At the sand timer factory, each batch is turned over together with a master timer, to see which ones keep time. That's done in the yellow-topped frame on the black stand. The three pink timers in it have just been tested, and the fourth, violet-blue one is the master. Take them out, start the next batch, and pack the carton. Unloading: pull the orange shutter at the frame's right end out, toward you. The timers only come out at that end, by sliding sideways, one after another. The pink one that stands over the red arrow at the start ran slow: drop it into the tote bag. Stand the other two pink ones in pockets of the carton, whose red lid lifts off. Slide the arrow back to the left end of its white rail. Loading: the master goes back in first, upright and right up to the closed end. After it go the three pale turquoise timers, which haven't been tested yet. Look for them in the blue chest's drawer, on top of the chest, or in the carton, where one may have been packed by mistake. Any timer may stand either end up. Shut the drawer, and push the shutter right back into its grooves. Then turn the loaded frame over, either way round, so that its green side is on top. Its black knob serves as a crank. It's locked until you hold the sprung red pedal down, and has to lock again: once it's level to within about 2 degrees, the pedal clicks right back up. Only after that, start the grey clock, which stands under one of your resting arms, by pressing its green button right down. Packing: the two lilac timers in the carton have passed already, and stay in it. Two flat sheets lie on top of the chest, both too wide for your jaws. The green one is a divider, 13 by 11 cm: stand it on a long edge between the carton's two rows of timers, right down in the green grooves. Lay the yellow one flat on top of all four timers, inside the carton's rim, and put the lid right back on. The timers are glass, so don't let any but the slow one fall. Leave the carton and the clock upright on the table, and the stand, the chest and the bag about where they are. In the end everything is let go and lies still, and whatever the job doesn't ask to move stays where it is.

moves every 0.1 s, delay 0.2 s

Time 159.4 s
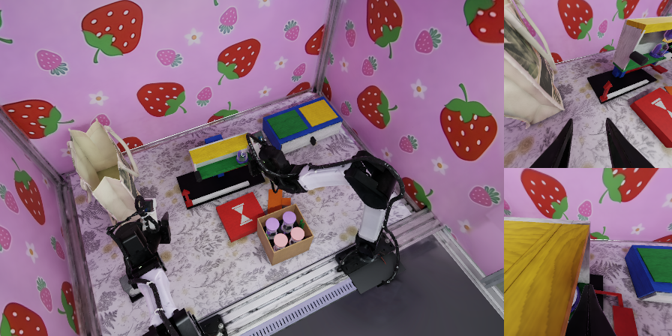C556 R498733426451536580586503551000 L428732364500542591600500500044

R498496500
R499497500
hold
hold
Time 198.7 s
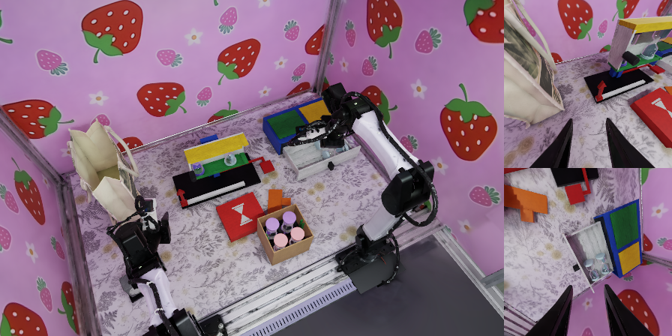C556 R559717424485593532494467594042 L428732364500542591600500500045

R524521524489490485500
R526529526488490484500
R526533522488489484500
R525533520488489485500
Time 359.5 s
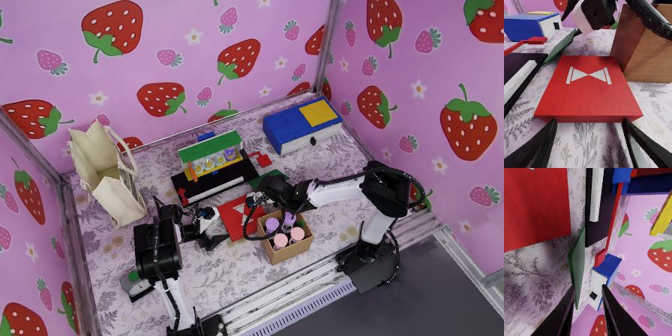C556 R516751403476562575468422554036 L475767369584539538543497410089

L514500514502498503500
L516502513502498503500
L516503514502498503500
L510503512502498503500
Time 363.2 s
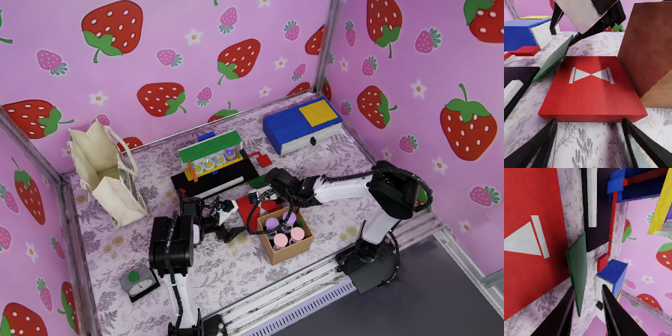C556 R515751404466567566474426562036 L490767376584538539543500409089

R505508487494492499500
R506507487494488503500
R509506489493484507500
R508506489494481509500
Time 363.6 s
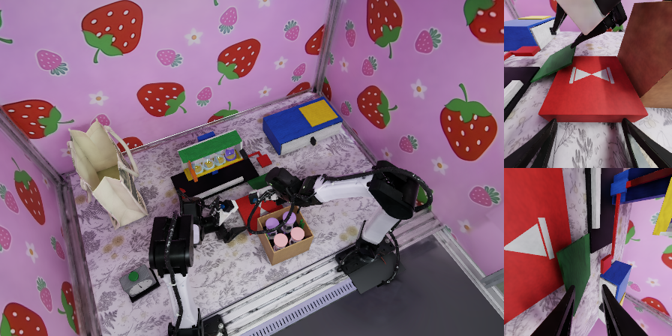C556 R516752403464569563474428564036 L490767376584538539542500409089

R501504488496483507500
R498503487496482507500
R497503486496481508500
R501504487496482508500
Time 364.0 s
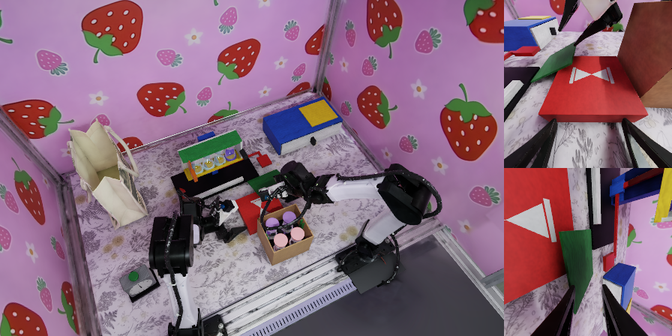C556 R520753404453568556475429566036 L490767376584538539542500409089

R502504487497483507500
R498504485497483507500
R496503484497485505500
R496503484498488503500
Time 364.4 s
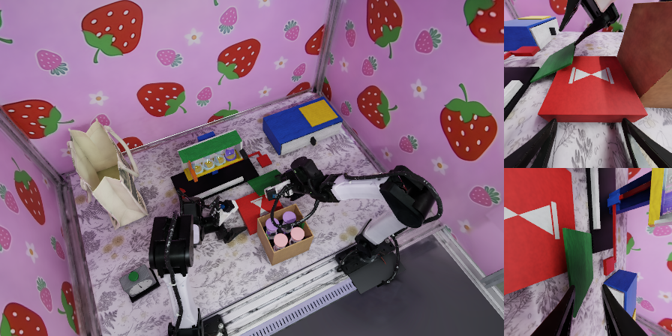C556 R522753405442565549475429566036 L490767376584537539542500409089

R496503484499491501500
R498505485499493500500
R500506486499494499500
R500507487499494498500
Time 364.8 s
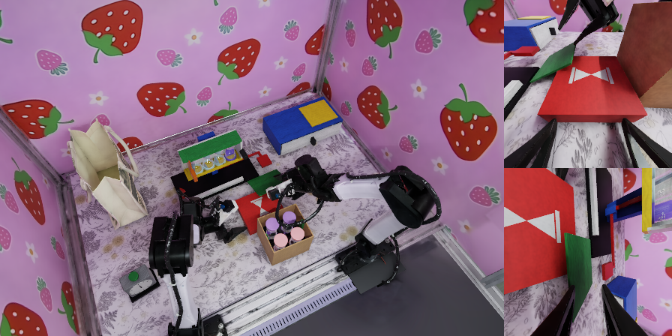C556 R521752405436562544475428565036 L490767376584537539542499409089

R500506489499495498500
R500504492499497498500
R501503495
R501503496
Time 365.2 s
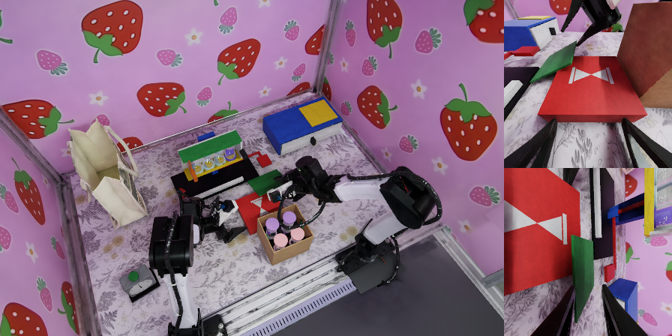C556 R521753403434563542472428564036 L490767376584537539542499409089

R501504497
R501503498
R501503498
hold
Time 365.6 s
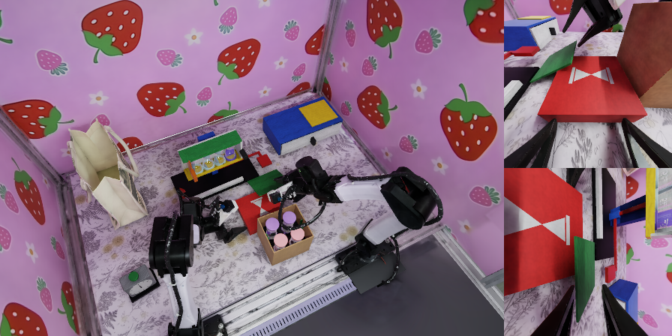C556 R521753402434563541471428564036 L490767376584537539542499409089

hold
hold
hold
hold
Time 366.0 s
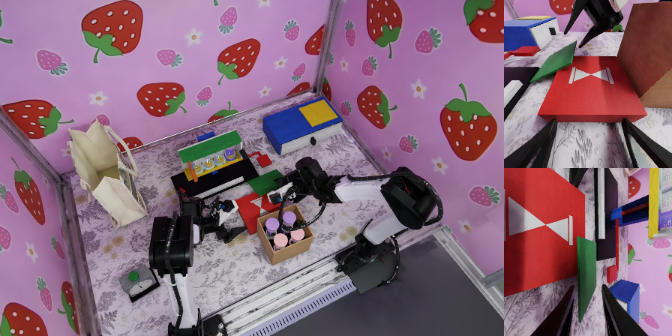C556 R521754401435564540470429564036 L490767376584537539542499409089

R500500503501500502500
R500501504502500504500
R497501509505500505500
R493499514507500506500
R491499518509501507500
R492499519509501507500
R493501517508501505500
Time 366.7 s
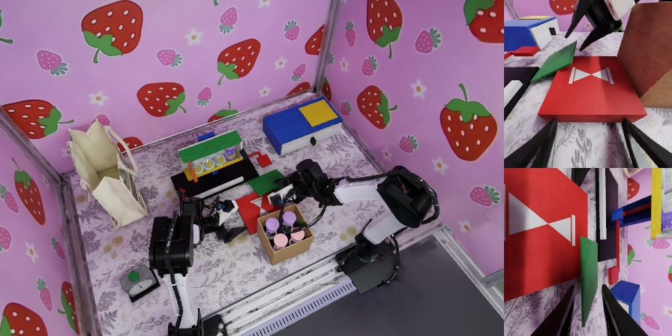C556 R521756402433562541471427562036 L490767376584537539542499409089

R494502516508501504500
R497502512505501503500
R501503508503501501500
R502498507502501501492
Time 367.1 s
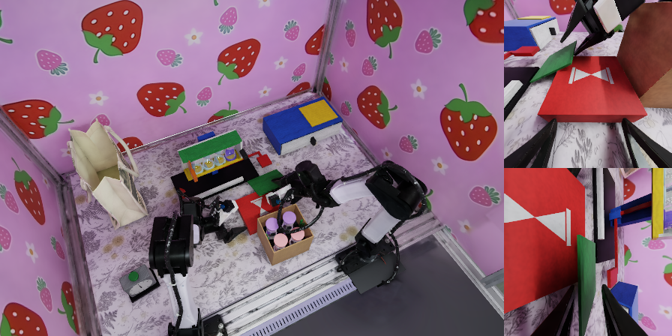C556 R519758404431558544473424559036 L490767376584537539542499409089

R501494508503501501492
R500490509504501501484
R499487509504501502484
R499487509504501502488
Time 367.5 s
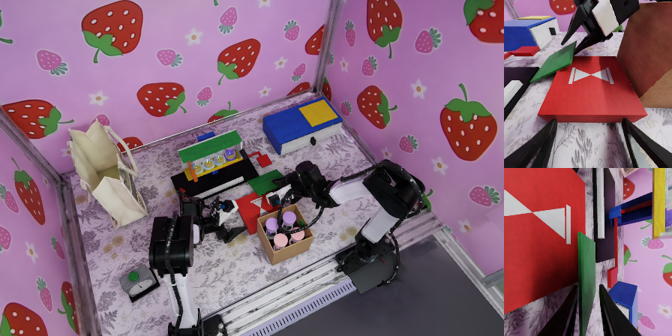C556 R519759405431557545473423558026 L490767376584537539542499409089

R499488509504502503495
R499490508504502502491
R499491508503502502492
R499492508503502502495
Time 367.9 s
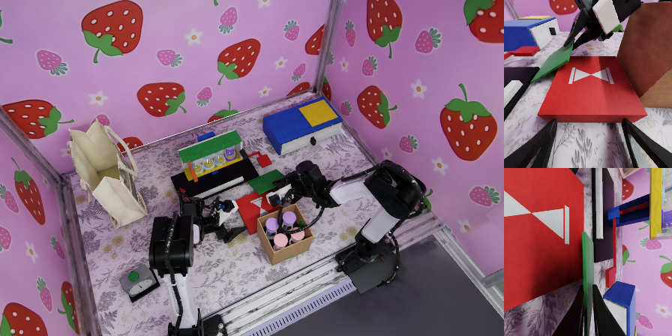C556 R519758405431557545473422557009 L490767376584537539542499409089

R502500505
R501499505
R501499505
R503490503499502499498
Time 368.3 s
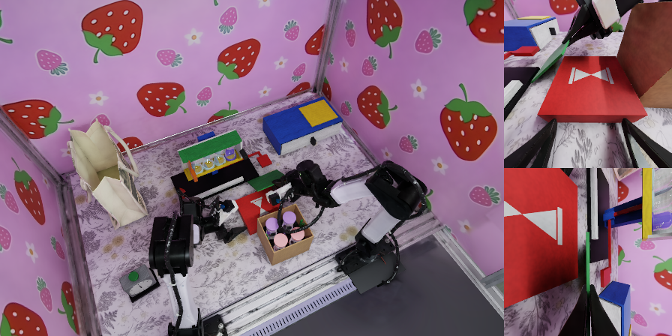C556 R519756406430554547475420555004 L490767376584537539542499409089

R504481500498501498498
R503468500499501500498
R499458500501500502498
R497469500
R498484499
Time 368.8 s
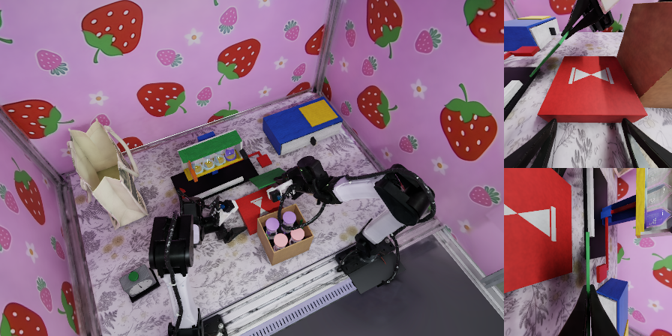C556 R520750406431555547475421556004 L490767376584537539542499409089

R500497498
R499498498
R497494500
R497492500502499502498
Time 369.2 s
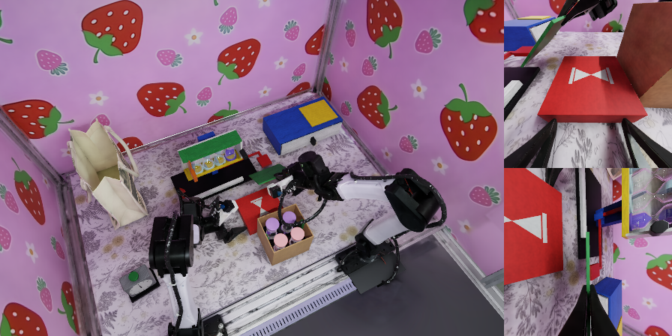C556 R520746406432556547475422557004 L490767376584537539542499409089

R497492501502499502498
R497492501502499502498
R497493501502499502498
R497493501502499502498
R497495500
R497496500
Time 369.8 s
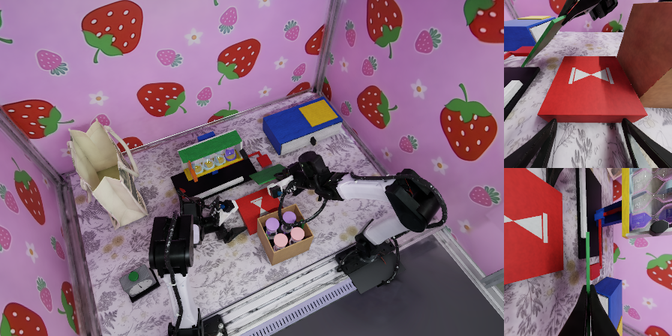C556 R520746406432556547475421557004 L490767376584537539542499409089

R498497500
R499497501
R499498501
hold
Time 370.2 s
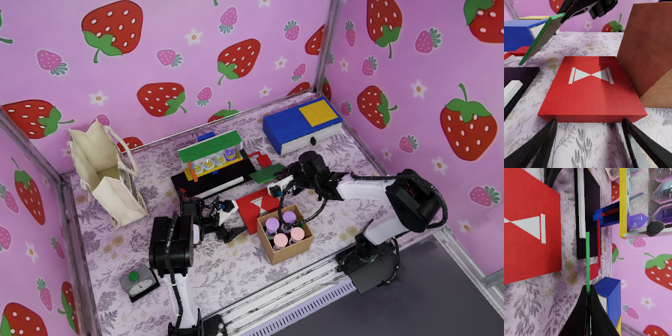C556 R520745407431555547475421556004 L490767376584537539542499409089

hold
hold
hold
hold
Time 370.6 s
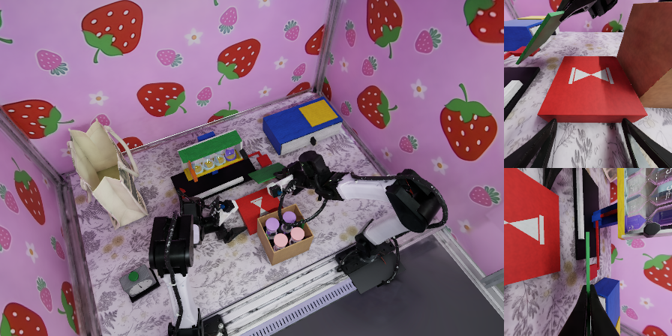C556 R520744407430554547476420555004 L490767376584537539542499409089

R499501491492502499498 L489496492498500500500
R499501482484504498498 L477492483497501500500
R501502483484504497498 L478492483497502500500
R500494476478505496498 L470485487499494499500
R500490472473506494498 L466481491499486498500
R499482466472505494498 L463479493500481498500
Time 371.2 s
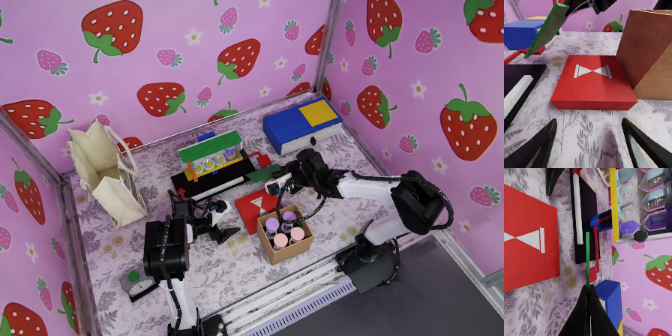C556 R518741404430556544477424561004 L483764374583538540544499410089

R502480463474504494498 L461479497501478498500
R508492464476504493498 L469486501500481499500
R511496462477503491498 L471492502499480499500
R512494461478503491498 L471494504499479500500
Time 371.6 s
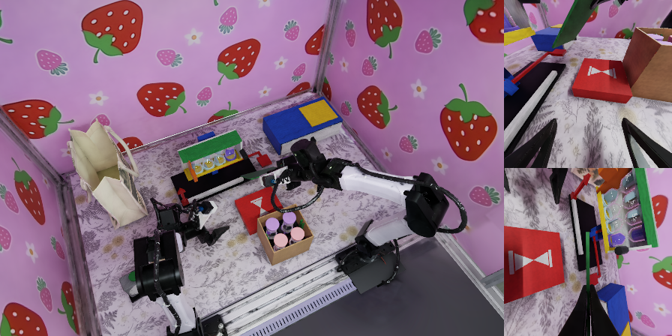C556 R513728398430562535480436574004 L473757372576536554558500418089

R511490462481502492498 L471495503499479500500
R512486461482501492498 L472494505500478501492
R514487459482501491498 L472494506501477501492
R516488459482501490498 L472496506501477501484
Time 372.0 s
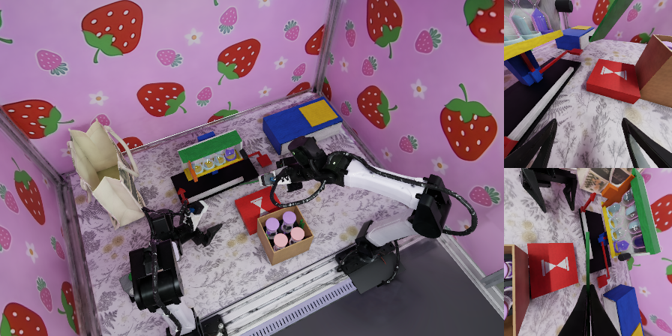C556 R513721388431568525478448582004 L465754372566535566571498430087

R519489457481500489498 L471496508501476500484
R523491456481500488498 L470496509501476500484
R524492454481500488498 L471495509502476500484
R528495452482498487498 L471496509502475501484
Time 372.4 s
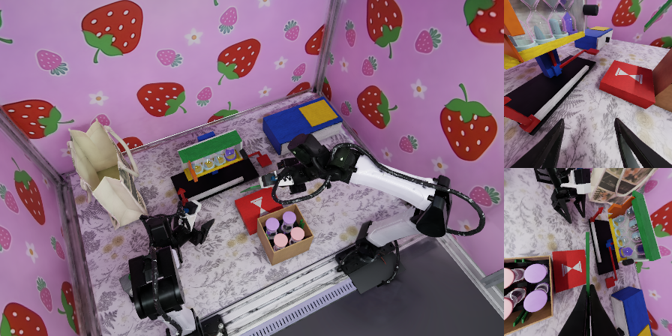C556 R514712378433573515475459588004 L460753373553536577583498444066

R531497452482498486498 L471496509502475501484
R533500455483497486498 L472496509502475501489
R535506459484496486498 L471496510503472500494
R537512462485496487498 L471497511503470500500
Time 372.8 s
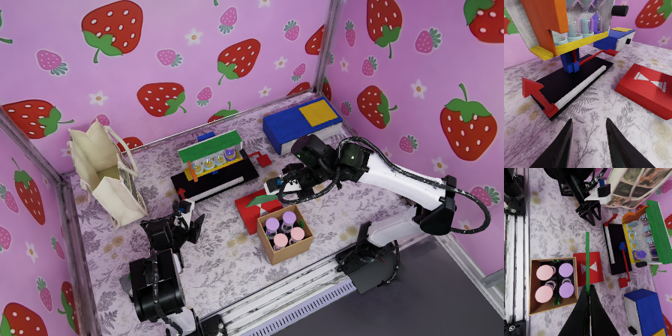C556 R518705365436577503470472591004 L453753375536536586592498462043

R531525472489497489498 L471499513503468500500
R523534481492498490498 L471501513503468500500
R516536489494500490498 L475504509502474500500
R508527493495500492498 L476506508501474500500
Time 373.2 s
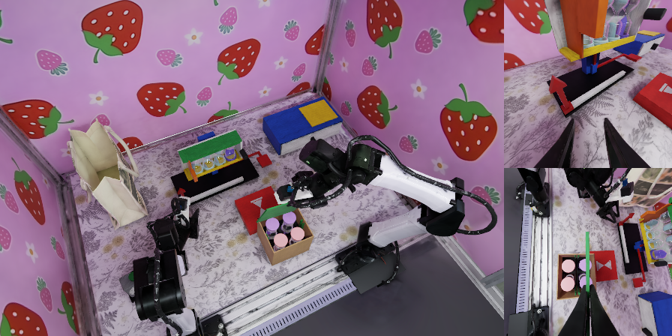C556 R525705356440580493464482592004 L448753379516535592599499483040

R504516495496500495498 L477506510502474500500
R503512496497500496498 L482504509502479500500
R505512496497500495498 L481502511503480500500
R505513495496500495498 L481497511504481500500
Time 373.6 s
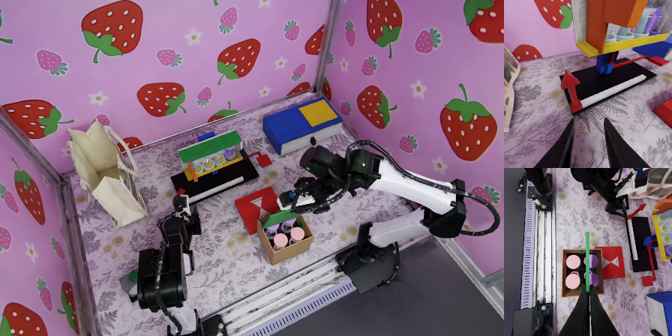C556 R527710355443582491463485592004 L446756381499537593600499502040

R506513495496500495498 L484498512504482500500
R505511496497500495498 L487500510503484500500
R504507497498501496498 L486501508503485501500
R503504498499501497498 L486500508503485501500
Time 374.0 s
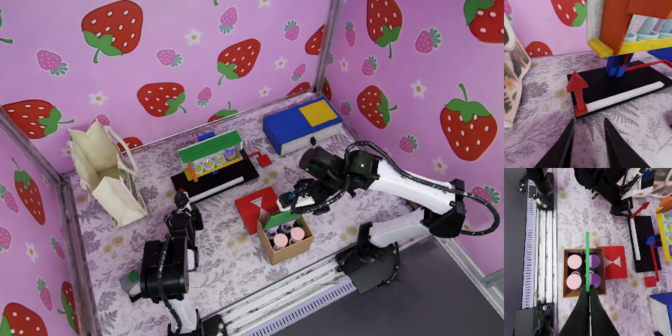C556 R528712354444582489463487592004 L444757384487537592599499514040

R503504499 L486500508503485501500
R502503500 L488499506503487500500
R502503501 L489499503503490500500
R501502501 L489500500502492500500
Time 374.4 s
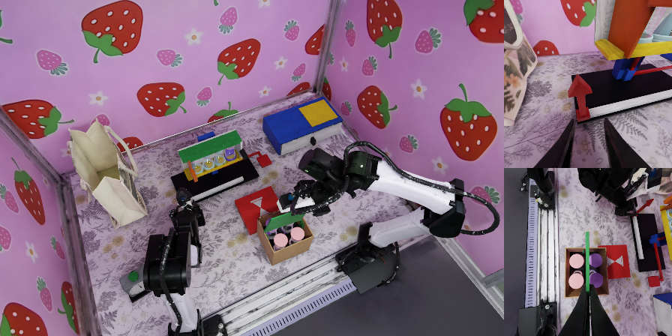C556 R528712353446583488463489592004 L442758387479536591597500523040

L491500500502493501500
L492500500502494501500
L493500500502494501500
L494499500502496500500
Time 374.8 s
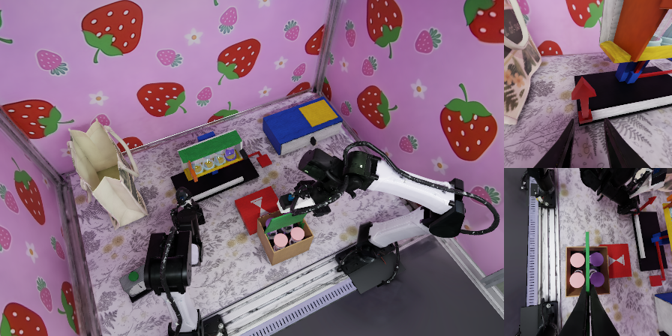C556 R529713353447584488463489592004 L441758388475536590596500527040

L496497500502497500500
L498497501
hold
hold
